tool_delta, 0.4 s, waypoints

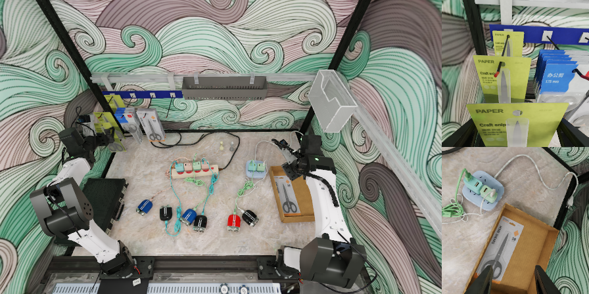R 283 658 437, 2 84 54, 85 -30 43, 46. L -553 618 623, -1 23 97, 100 -3 2, 83. Camera 883, -1 77 64, 100 1 0

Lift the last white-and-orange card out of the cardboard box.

R440518524514467535501 L509499500499505502495
